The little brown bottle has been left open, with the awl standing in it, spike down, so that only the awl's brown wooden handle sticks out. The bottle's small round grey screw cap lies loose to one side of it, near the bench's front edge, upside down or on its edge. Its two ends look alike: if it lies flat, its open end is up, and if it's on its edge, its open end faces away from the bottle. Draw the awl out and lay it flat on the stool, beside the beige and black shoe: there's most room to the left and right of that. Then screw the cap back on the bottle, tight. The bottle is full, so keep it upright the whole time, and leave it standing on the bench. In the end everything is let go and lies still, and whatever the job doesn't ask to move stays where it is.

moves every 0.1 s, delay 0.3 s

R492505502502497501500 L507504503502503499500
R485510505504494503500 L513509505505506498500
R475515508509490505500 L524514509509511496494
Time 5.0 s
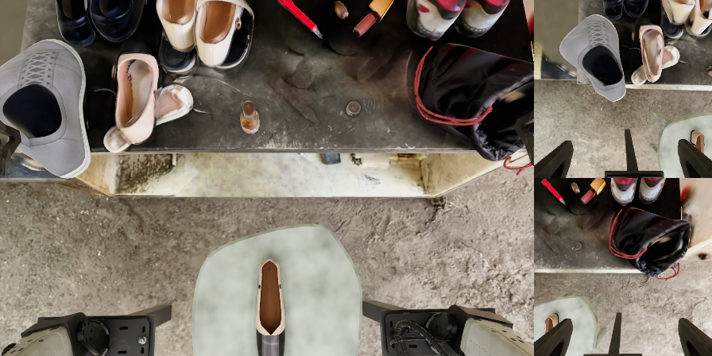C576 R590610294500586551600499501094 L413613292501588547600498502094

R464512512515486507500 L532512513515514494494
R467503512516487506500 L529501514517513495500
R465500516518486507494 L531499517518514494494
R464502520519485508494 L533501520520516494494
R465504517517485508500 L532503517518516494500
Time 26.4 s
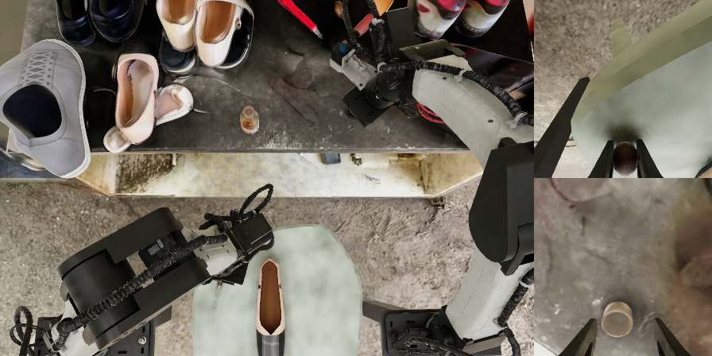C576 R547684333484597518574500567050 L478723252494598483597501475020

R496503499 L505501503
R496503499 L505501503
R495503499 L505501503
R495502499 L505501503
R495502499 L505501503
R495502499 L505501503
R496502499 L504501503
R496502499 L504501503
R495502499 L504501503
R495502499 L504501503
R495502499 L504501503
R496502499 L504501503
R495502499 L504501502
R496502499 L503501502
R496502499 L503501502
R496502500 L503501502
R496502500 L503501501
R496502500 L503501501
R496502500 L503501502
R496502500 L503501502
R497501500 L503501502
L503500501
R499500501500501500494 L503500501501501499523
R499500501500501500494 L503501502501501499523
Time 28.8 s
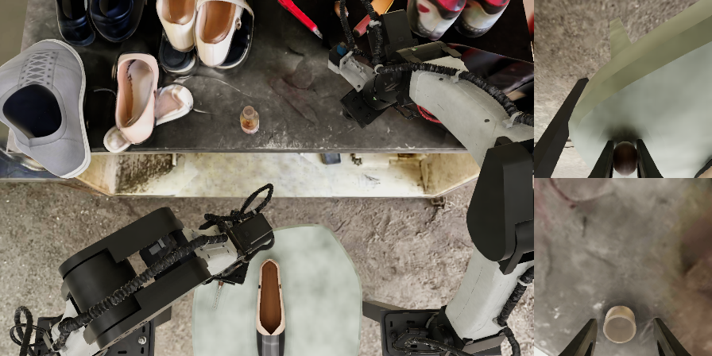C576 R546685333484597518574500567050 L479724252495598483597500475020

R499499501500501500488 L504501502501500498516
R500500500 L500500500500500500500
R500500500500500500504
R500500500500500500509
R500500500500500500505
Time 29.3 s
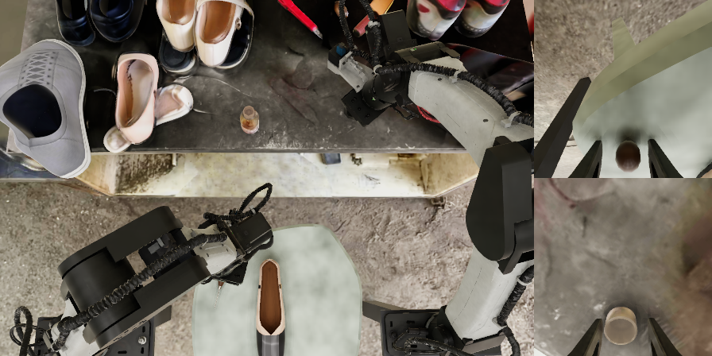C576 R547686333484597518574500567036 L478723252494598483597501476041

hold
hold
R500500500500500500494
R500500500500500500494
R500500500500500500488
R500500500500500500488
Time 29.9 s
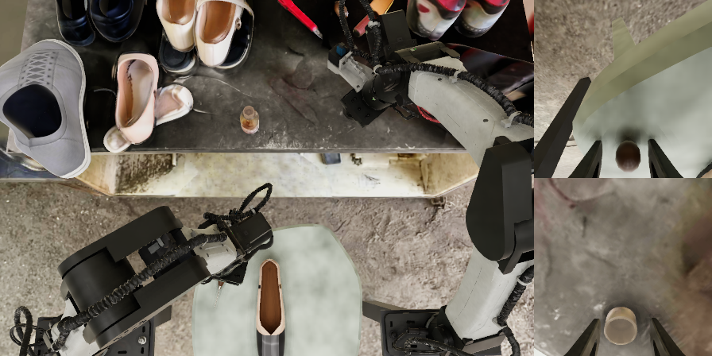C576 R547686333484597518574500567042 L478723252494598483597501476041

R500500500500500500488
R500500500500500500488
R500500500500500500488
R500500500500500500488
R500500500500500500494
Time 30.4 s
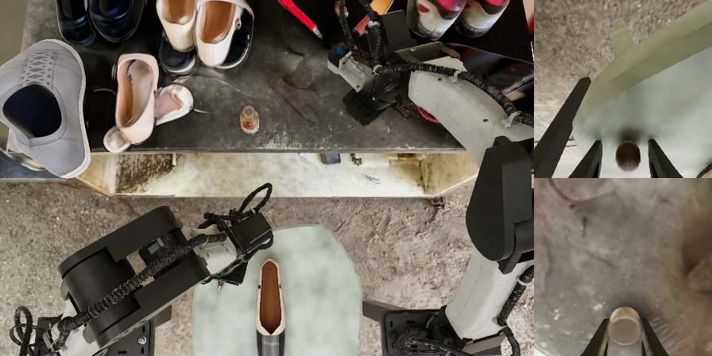C576 R547686333484597518574500567026 L478723252494598483597501476041

R500500500500500500494
R500500500500500500494
R500500500500500500504
hold
hold
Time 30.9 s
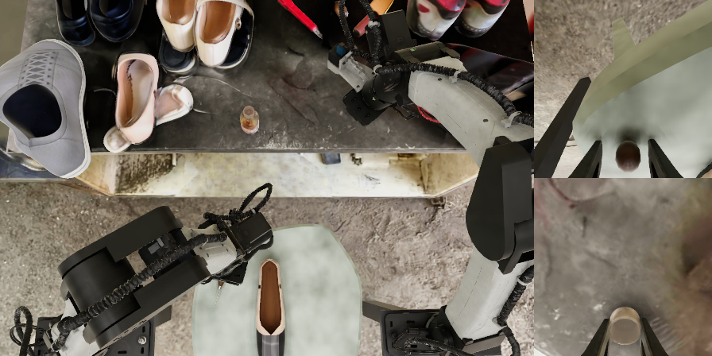C576 R547685333484597518574500567026 L478723252495598483597501476041

R501489499 L500489500
R501477498 L500477500
R501461496501500501500 L500457502500499498500
R501445495 L499437503
R496437493506501505500 L493426506499498495500
R491434490511501508500 L485427509498496494500
R485443487514501512500 L480437512496495492500
R480459483514501514500 L479446512496495491500
R477470488513501515500 L482455508495497490500
R474472495515501517500 L485456509496498488500
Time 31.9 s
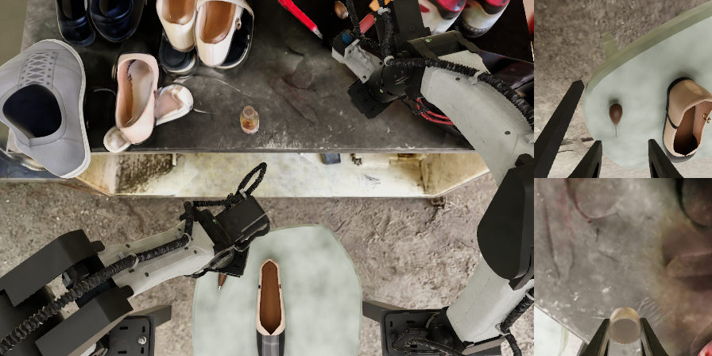C576 R546671331482595524575498566026 L481700259510599487598488482041

R472467500519502518500 L487454511497498486500
R473463501520501518500 L490454512498498486500
R471459502521501519500 L493451514499498484500
R471457504522501520500 L494449515499498483500
R473460503521501519500 L494451513500498483500
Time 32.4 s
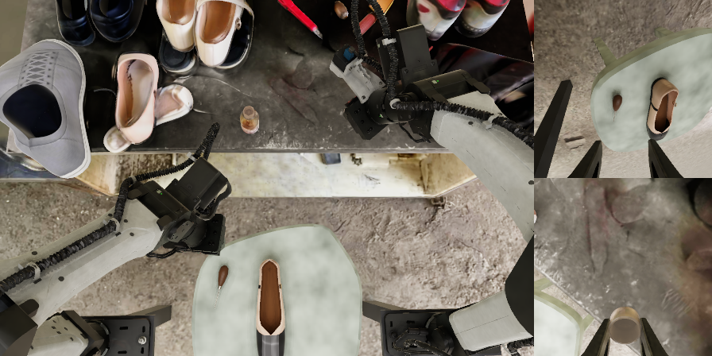C576 R540670323471589534577500564026 L475687267527595486596472492041

R471459502522501520500 L495449514500498482500
R470456502523501521500 L496448514500498481500
R473456503522501519500 L497452512500498483500
R471452502524501521500 L499451513501498481500
R470450502526502523500 L500450513501497479500
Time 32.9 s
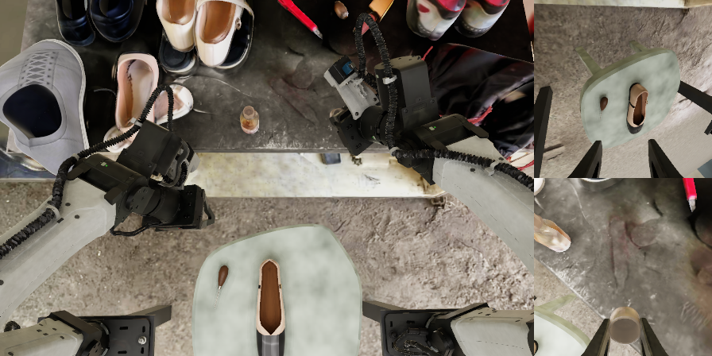C576 R532666319459577549578501563026 L472674277546588489588453501041

R476454502522502519500 L501456509501498482500
R475450503524503520500 L503456512502497480500
R475445504526504522500 L506456513501496478500
R473445498529504524500 L507455519502494474500
R472442497530505526500 L509456524502493473500
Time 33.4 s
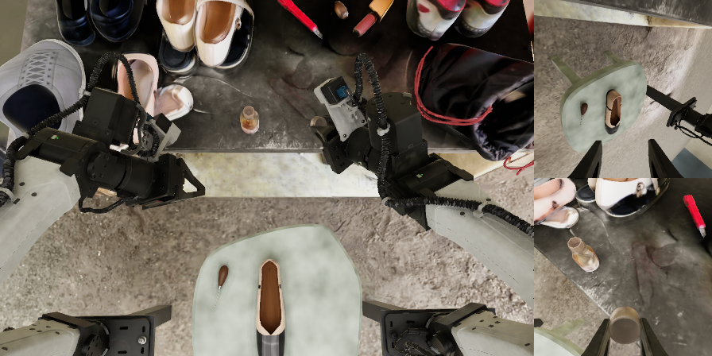C576 R523662316448560560578505563026 L471662285564577494577436507041

R473437498531506527500 L513461525502492472500
R473434499532506528500 L516464528502491471500
R475439499530506528500 L517468530502491471500
R477445498528507528500 L516474528501491470500
R478451507524506525500 L516476528501491471500
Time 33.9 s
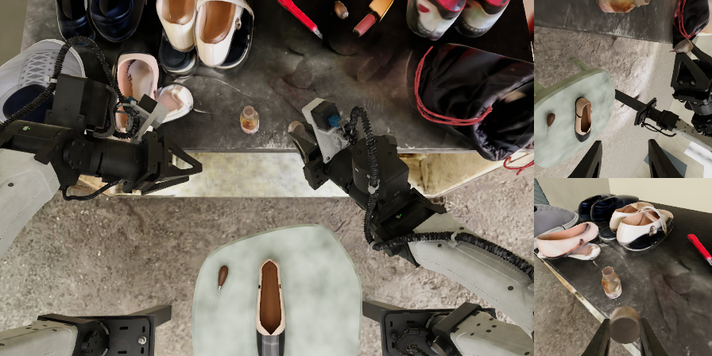C576 R511655310439532572577505563026 L473652294583555503554417514041

R478452517522506522500 L515473530502491471500
R482456524517505518500 L515469532504491470500
R483454527515504516500 L515465533506491470500
R490457518512503513500 L518465528507493475500
R496464510510502510500 L519464524508494479500
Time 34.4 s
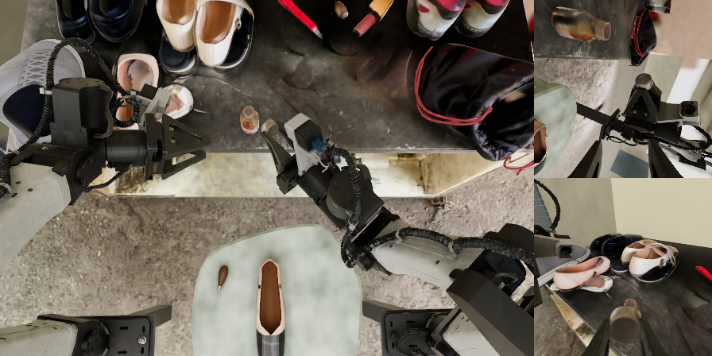C576 R501653312438509578579507561026 L478650304595528516524406524041

R500471505508502508500 L520465517509496483500
R500473504507501507500 L515468513509496488500
R500474504507501507500 L511473511508495492500
R499475504506501507500 L509479509506495495500
R500475504506501507500 L509484509505496496500
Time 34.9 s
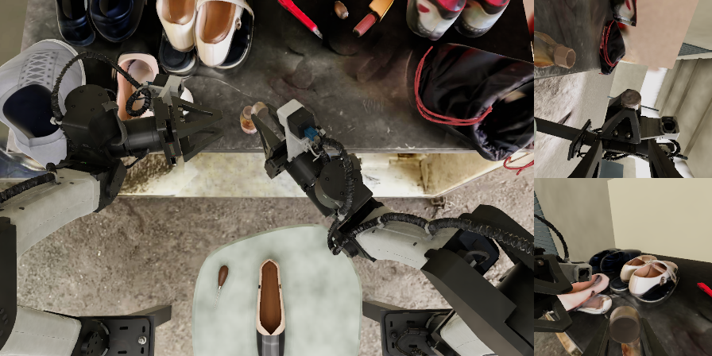C576 R498649315439501579579508561026 L484646311597507522502403524041

R500475504506501507500 L509487509505496497500
R500475504506501507500 L509488510505496498500
R499475504506501506500 L508485510505496498500
R500475504506501506500 L505484510506497498500
R500476504506501506500 L503484510506497498500
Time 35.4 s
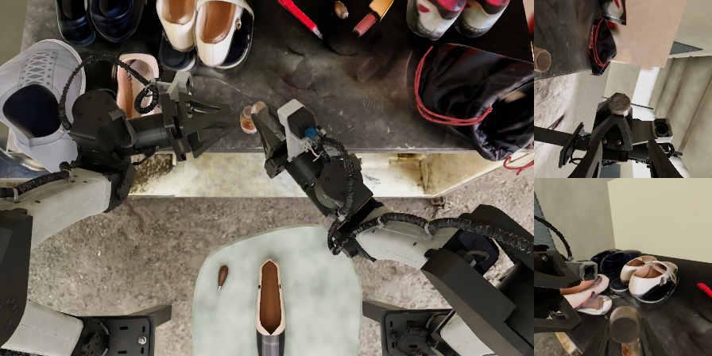C576 R498649315439501579579508561026 L487645312597504523498403524041

R500475504506501506500 L502484509506497498500
R500475504506501506500 L502484509506497498500
R499476504506501506500 L502484509506497498500
R499475504506501506500 L502484508506497498500
R500475504506501506500 L501484508506497498500
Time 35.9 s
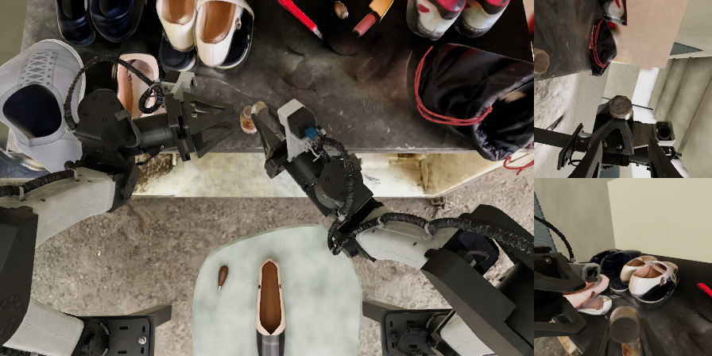C576 R498649315439501579579508561026 L488645312597504523498403524041

R500475504506501506500 L502484508506497498500
R500475504506501506500 L501484508506497499500
R500475504506501506500 L502484508506497499500
R500475504506501506500 L502485508506497499500
R500476503506501506500 L502485508506497499500
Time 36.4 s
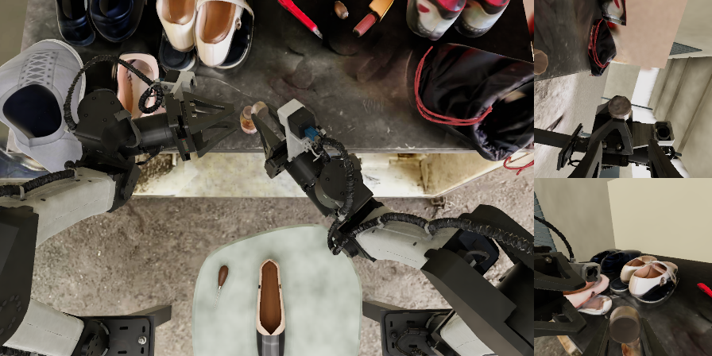C576 R498649316439501579579508561026 L488645312597503523498403524041

R500480502505501505500 L501485508506497499500
R501486501504501504500 L501485508506497499500
R501490501503501503500 L502485508506497499500
R501491501502500502500 L502485508506497499500
R501493501 L502485508506497499500
R500494501 L502485508506497499500
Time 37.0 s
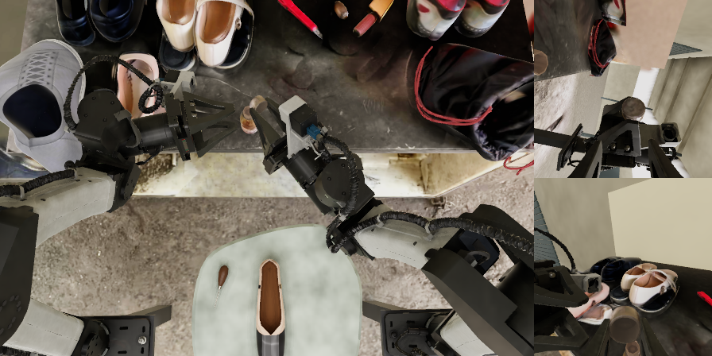C576 R498644316440495580579509560026 L488645312597503523498403524041

R499494500 L502485508506497499500
R499495500 L501486506505498499500
R500495500 L500489503504499499500
R500495500 L500492501503499499500
R500495500 L500492500503499499500
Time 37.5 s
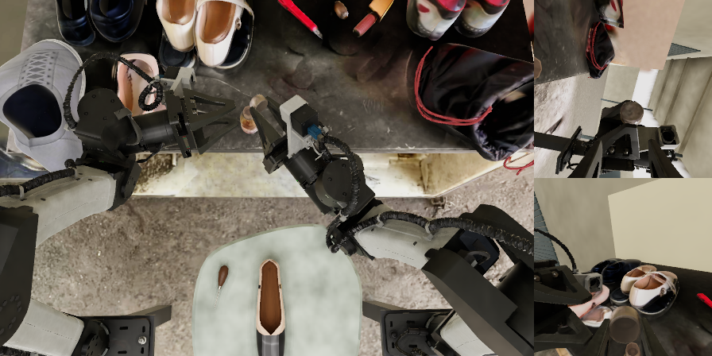C576 R498644316440494580579509560026 L488643314597503525497402522041

R500495500 L500492500503500499500
R500495500 L500492500
R500495500 L500492499
R499495499 L507493502503500499508
R499495499 L513493505503500499508
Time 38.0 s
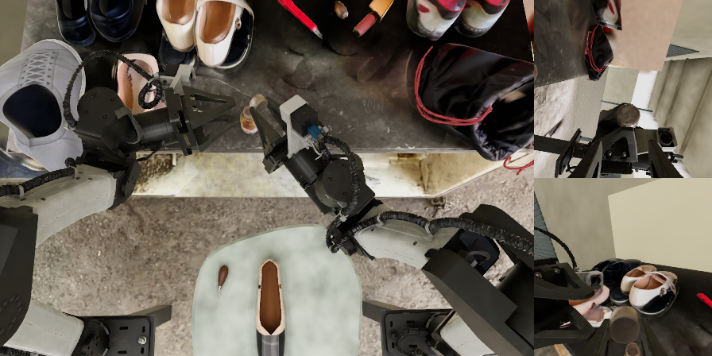C576 R498644316440494580579509560026 L488643315597502526497402521041

R499496499 L512494505
R500496500 L512498506
R500496499 L510502507
R500496499 L511502507
R499497499 L509501505
R499497499 L507501505
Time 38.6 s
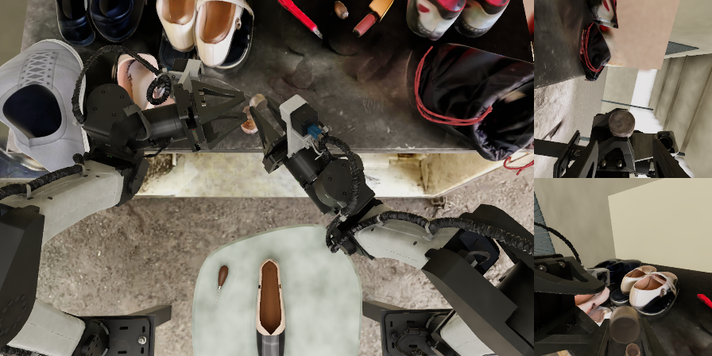C576 R498644316440494580579509560026 L493642316597501525496402519049

R499496499 L507501505
R500497499 L508502506
R500497499 L509502505
R500497499 L506503505
R500497499 L503503504
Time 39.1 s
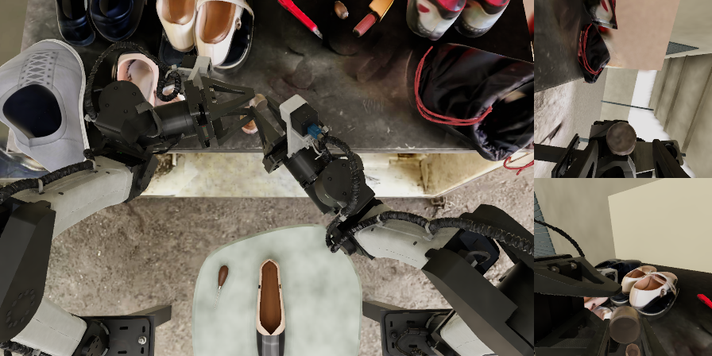C576 R498644316440494580579509560026 L497641317597501525496402518049

R500497499 L501503503
R499497499 L500503502
R500497499 L500503502
R500497499 L500503502
R500497499 L500503502
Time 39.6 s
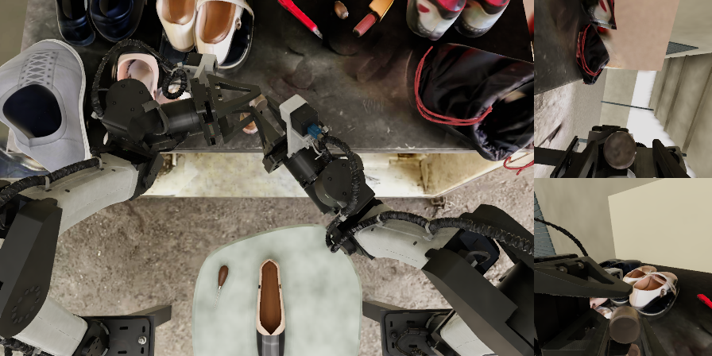C576 R498644316440494580579509560026 L498641318597501525496402517049

R500497499 L501503502
R500497500 L500503502
R501497500 L500503501
R500497500 L500503501
R500497499 L500503501
R500497499 L500503501
R500497500 L500503501
R501497500 L500503501
R500497500 L500502501
R500497499
R500497499
R500497500
R501497500
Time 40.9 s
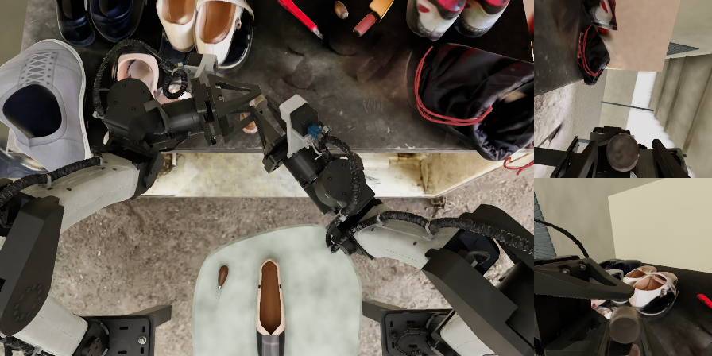C576 R498644316440494580579509560026 L498642318597501525496402518049

R501497500
R500497499
R500497499
R500497499
R501497500
R500497499
R500497499 L500500500500500500492
R500497499 L500500500500500500492
R501497500 L500500500500500500484
R501497500 L500500500500500500484
R500497500 L500500500500500500484
R500498499 L500500500500500500484
L500499500500500500486
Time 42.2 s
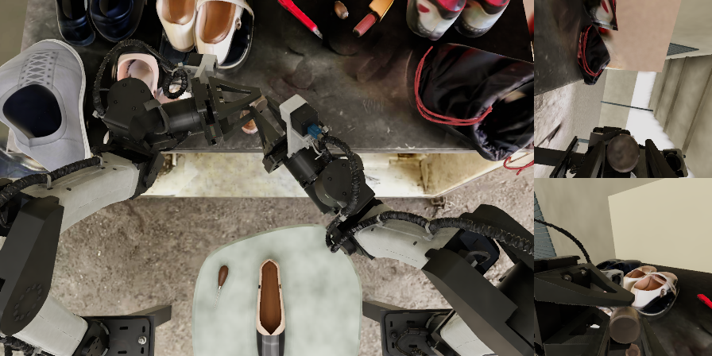C576 R498643316440494580579509560026 L498642318597501525496402519028

L500499500500500500487
L500499500500500500492
L500499500500500500492
L500500500500500500492
hold
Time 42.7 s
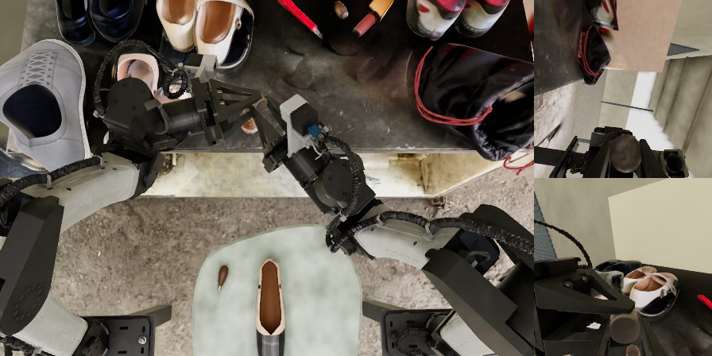C576 R498643316440493580579509560026 L498642318597501525496402519025

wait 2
R500499500500500500514
R501499500500500500514
R500500500500500500510
R500504500
R499504500
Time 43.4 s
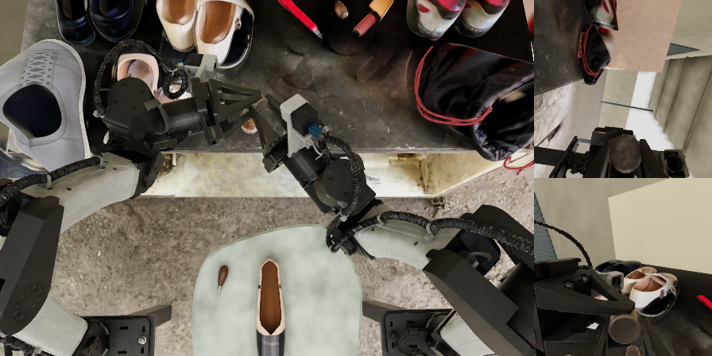C576 R498642316440492580579509560039 L498642318597501525496402519025

R500505500
R500505500
R500504501
R506506492
R512506483
R518508478499499499500
R520511477499497498500
R514515488499491496505 L491500497501500501490
R508520498499485493505 L483501494
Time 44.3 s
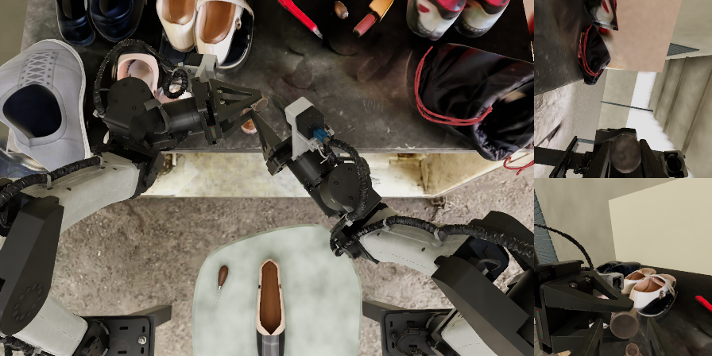C576 R501642313440492580579509560039 L498642318597501525496402519025

R504522506499481492507 L484503493505498507490
R501527505499478490500 L486504491509496513490
R495531503498476488506 L492499490515496518490
R492536503497474486500 L495498491518495521490
R492541503496474485506 L495504494517493523490
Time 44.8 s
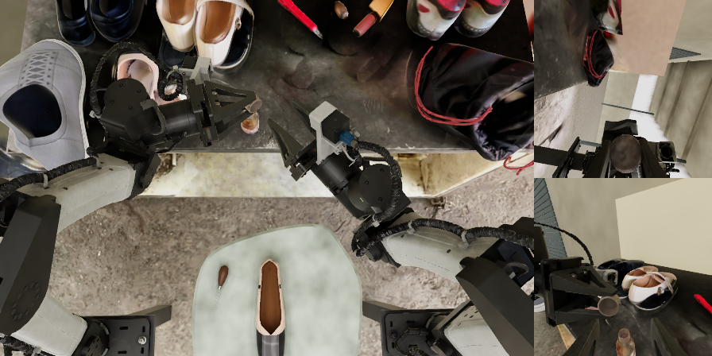C576 R508642313431493572572507569048 L495645318596506528501402520025

R493546503494474485500 L497510494516493524490
R494550502493474484506 L498509494517493525490
R495551501492474484500 L496506496518493525490
R497550500492474485506 L496502497519492525490
R499551500491474485500 L495500498519492525490
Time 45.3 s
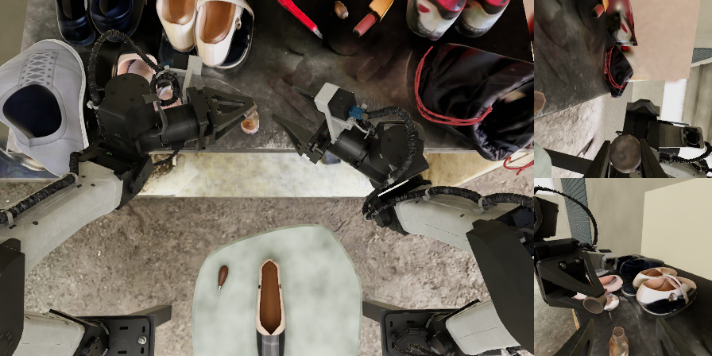C576 R508645318414498552552498586057 L494647317589525538525403504025

R501552500491474485506 L495499499520492524490
R502553499490475486500 L494498500520492524490
R500558497489476488506 L493497501520492524490
R497563495488476490500 L492496501519492524490
R491571494487478493500 L491495501520491524490
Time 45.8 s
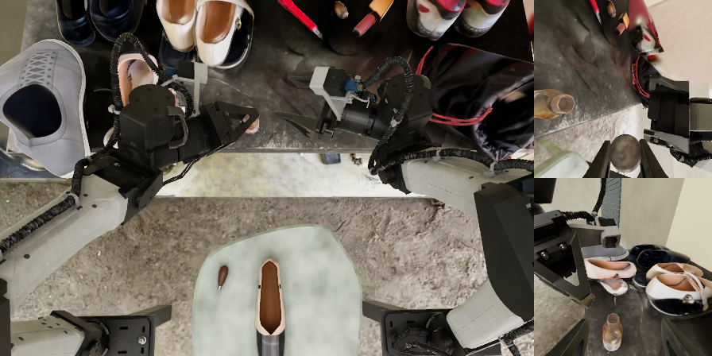C576 R508650324404509528527490596066 L495652315576542550552415491025

R488572492488480496500 L490494502519491523490
R492561489488485498500 L491491502516493518490
R492552488490487499500 L489492502516493518490
R492544490491489501500 L490492502516492519490
R493537491492491501500 L492493500518492521490
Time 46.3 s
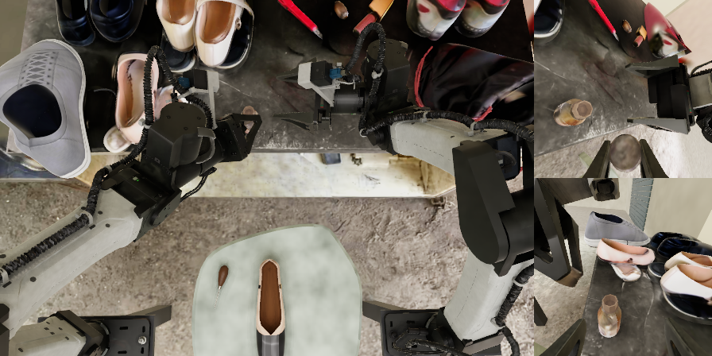C576 R505665328402516507506492599070 L496655315558551563575436483025

R496534488492493500500 L492494499518492523490
R497527487493495499500 L489497500518491524490
R497523488494495499500 L488499502518490524490
R497523489494496499500 L488503502517490525490
R497523489494496499500 L489506503517490525490
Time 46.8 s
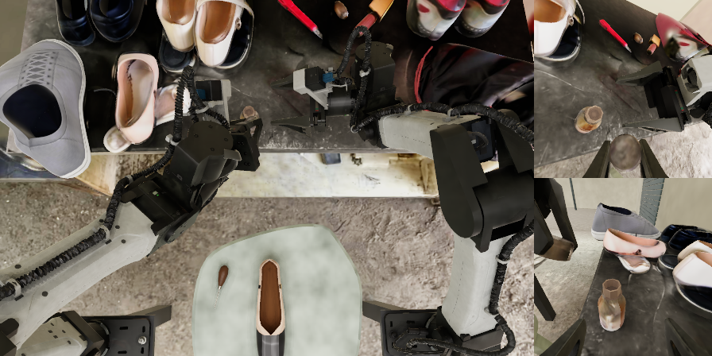C576 R503670328401515501500494600070 L496655314541551575589459479025

R498524489494496499500 L489506503517490523490
R498524489493496499500 L489503503517490521490
R498523489494496499500 L490503502513492515490
R498524489493496499500 L491503502510494509490
R498524489494496499500 L492503502507496505490
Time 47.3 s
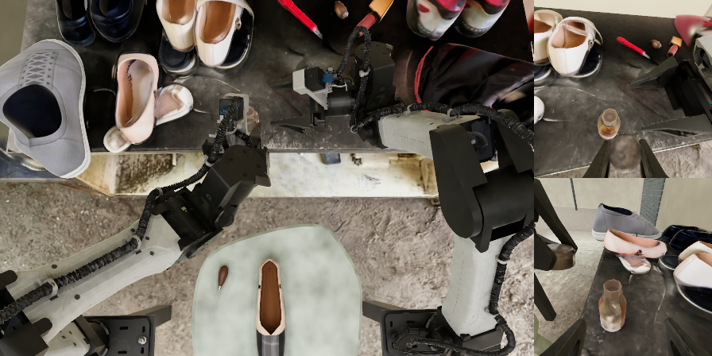C576 R503670328401515501500493600070 L495659314520546586598490482025

R498524489494496499500 L493505501505497503490
R498524489493496499500 L495505500504498502490
R498524489493496499500 L496504499503499502490
R498524489493496499500 L497502499
R498524489494496499500 L497501499
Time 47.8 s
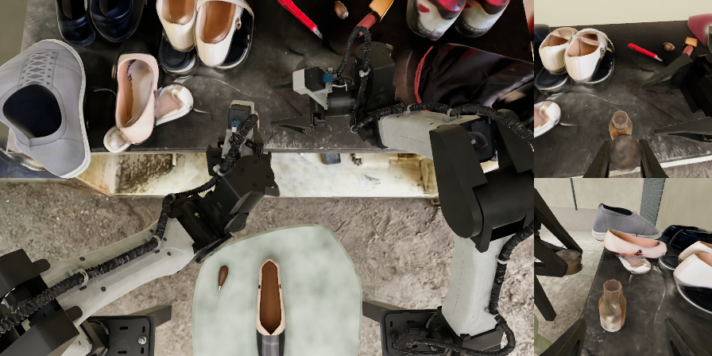C576 R503670328401515501500493600070 L493661314513541590599499486025

R498524489494496499500 L497501498
R498522491494496499500 L497502498
R499519492495497499500 L497502498
R499519492495497499500 L497502498
R499519492495497499500 L497502498
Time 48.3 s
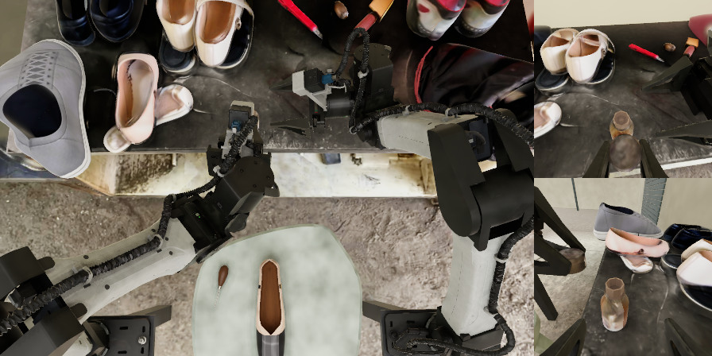C576 R503671327401515500499495600070 L493661315513541590599499486025

R499519492495497499500 L497502498
R499519493495497499500 L498502498
R499519493495498499500
R499519493495498499500
R499519493495498499500
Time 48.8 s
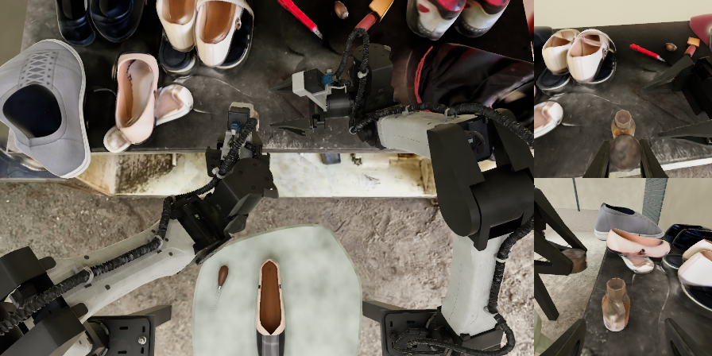C576 R503671327401514499498495600070 L493662314512540591599500487025

R499519493495498499500
R499520493495498498500
R499517493495498499500
R499513494496498499500
R500513494496498499500
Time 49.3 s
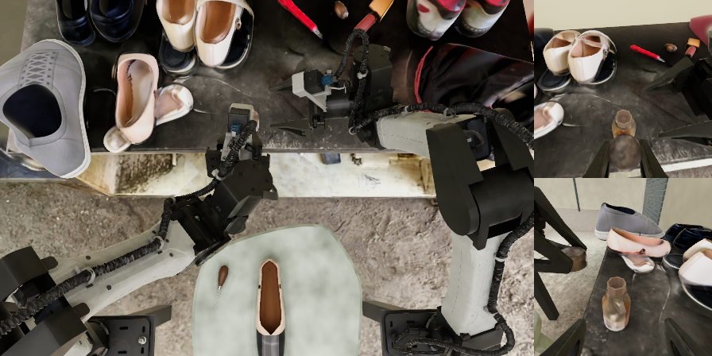C576 R503673327401515499498495600070 L493661314512539591599501487026

R500513494496498499500
R500513494496498499500
R500513494496498499500
R500513495496498499500
R500512495496499499500
R500508496497499499500
R499504497
R500504497
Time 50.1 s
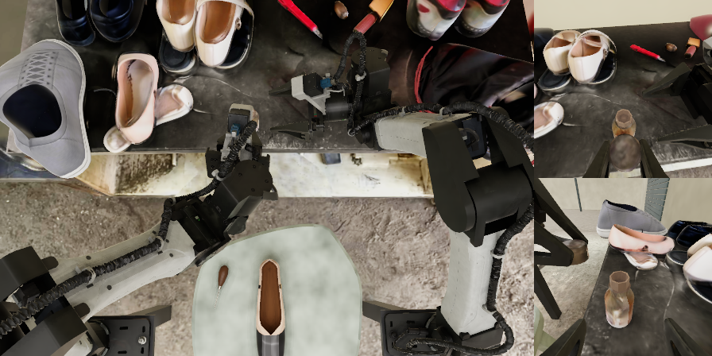C576 R503675326401515497497497600070 L493662314512540591599501487026

R491508496497499499500
R483511496497499499500
R484511497497500499500
R484509500
R486506504499503500500
R487506507500504500500
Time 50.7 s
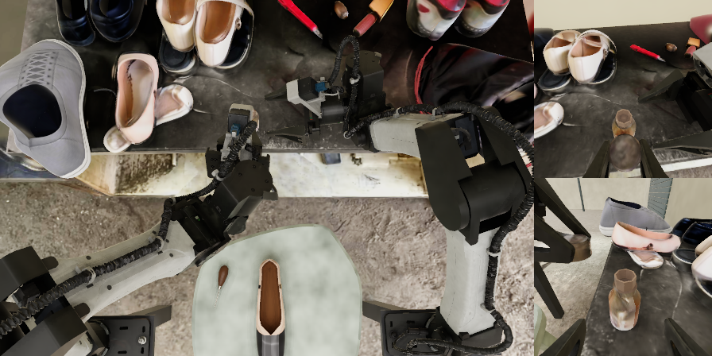C576 R499677323401515494493498600070 L493662314512540591599501487026

R488506507500504499500
R489504507500504499500
R491502507500504499500
R491503507500504500500
R491505507500504500500
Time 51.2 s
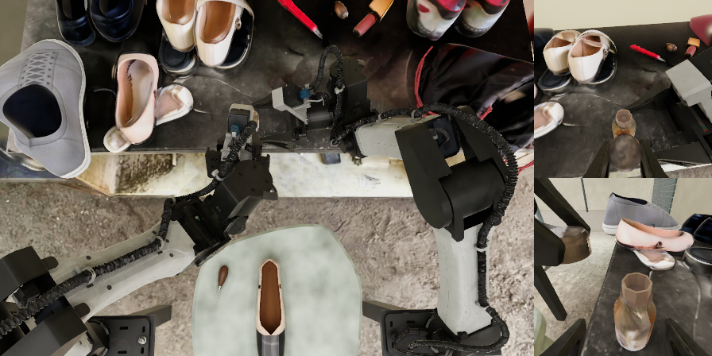C576 R494680322401515493493499600070 L493662314512540591599501487026

R490506506500504499500
R493504507500504499500
R496501507500504499500
R498501508500504500500
R499501508500504500500
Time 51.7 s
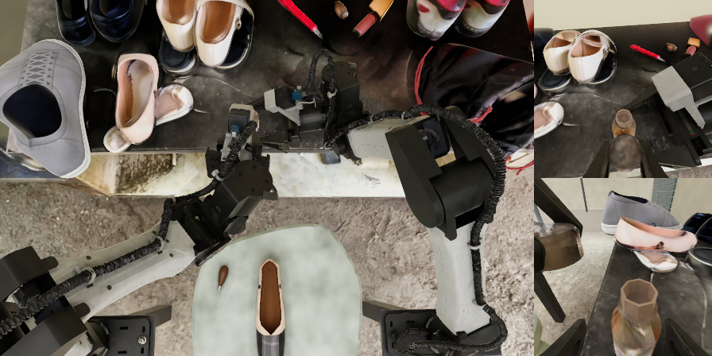C576 R491681322401515493493499600070 L493662314512540591599501487026

R499502508500503500500
R499501507500503499500
R499501507500503499500
R500502506500503499500
R500502506499503499500
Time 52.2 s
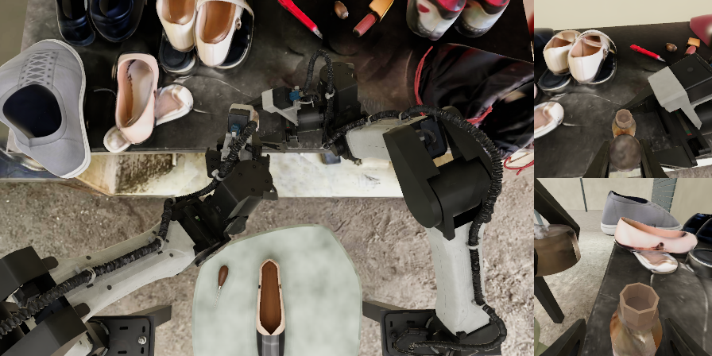C576 R491681322401515493493498600070 L493662314512540591599501487026

R500502506499503499500
R500502506500503499500
R500502506499503499500
R500502506499503499500
R500502506499503499500
R500502506499503499500
R500502506500503499500
R500502505499503499500
R500502504
R501503503
R500502503
R500502503
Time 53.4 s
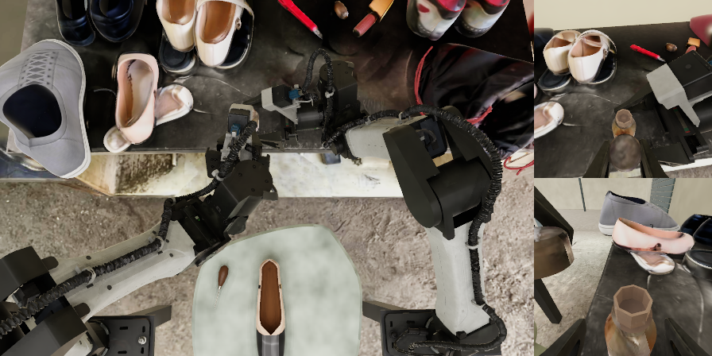C576 R491680323401515495494498600070 L493662314512540591599501487026

R500502503
R501502502
R501503502
R501502502
R501502502
R501502502
R501502502499501500491
R501502501499501500491
R500501501500501500482
R500500502501501500482
R501499502501501500482
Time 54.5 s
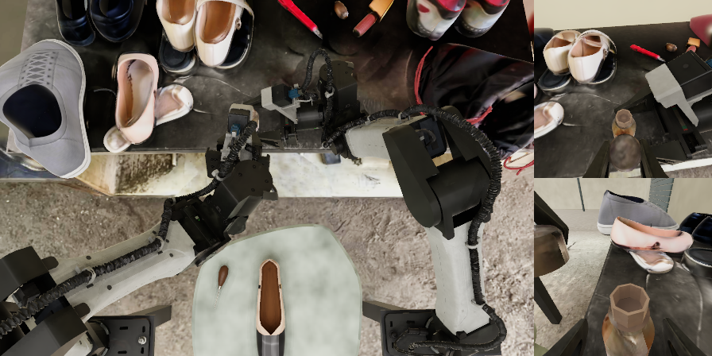C576 R491681324401515495495499600062 L493662314512540591599501487026

R501499501501501500482
R500499501501501500482
R500499501501501500486
R501499501501501500491
R500499501501501500491
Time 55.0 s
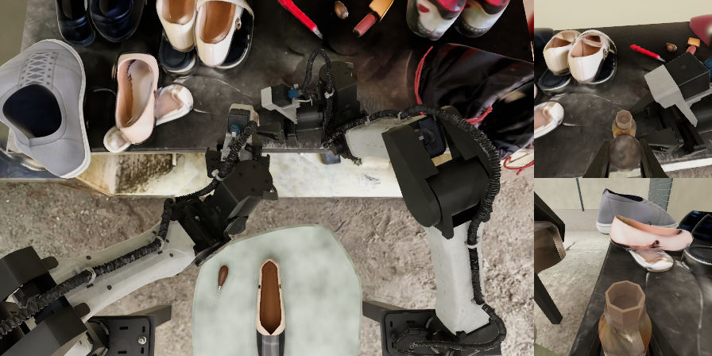C576 R491681324401515496495499600037 L493662314512540591599501487026

R500499501501501500491
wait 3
L500502508501500499490
L500503516
L501502516
L502498519502501497490
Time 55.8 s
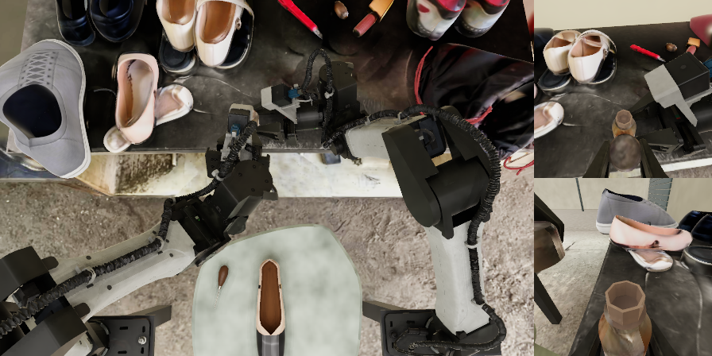C576 R491681324401516496496499600037 L493662314512540591599501487026

L505491522504501495490
L508488523504501495490
L508487522504501495490
R501499496 L508484520505501494490
R501499495 L505483521505500494490
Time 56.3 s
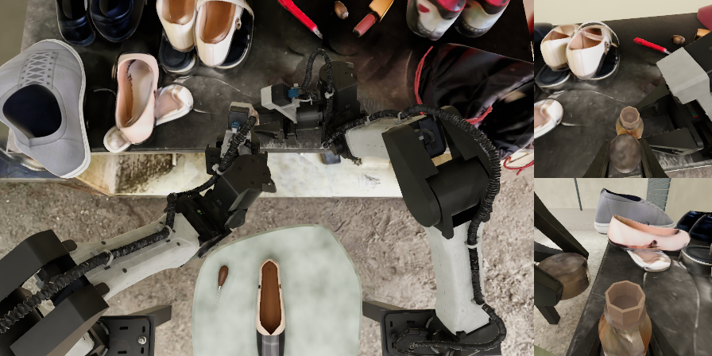C576 R491681325401516498498499600037 L492668317510542590599504487026

R501499494499497501490 L503482522506499494490
R501499494499496501490 L503481524506499493490
R500499493499496501490 L503479526507499493490
R500499491499495501490 L504477525507498492490
R499499490499495501490 L505473523508499492490
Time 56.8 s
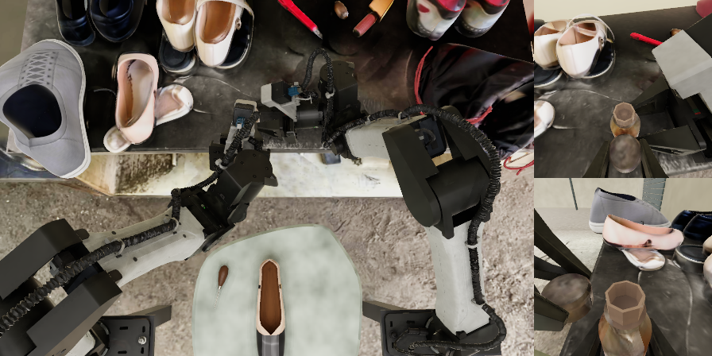C576 R491681326401516501500498600037 L493670319512544589599504484026

R498499489499495501490 L509470520508500491490
R497499489499494501490 L510469519509500491490
R497499489499494501490 L510469518509500491490
R497499489499494501490 L510469518509500491490
R497499489499494501490 L510469519509500490490
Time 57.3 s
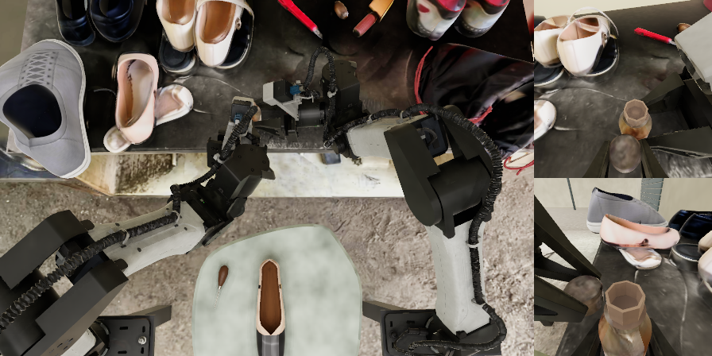C576 R491681327401516501501498600037 L491672321510545589599506486026

R497499489499494501490 L510469518508500490490
R497500489499495501490 L510469518508500490490
R498499489499495501490 L510469519509500490490
R498500490499495501490 L510468519509500490490
R498500490499495501490 L510468519509499490490
R498500492499496500490 L510467519509499490490
R498500492499496500490 L510466519509499490490
R498500492499496500490 L510466519509499490490
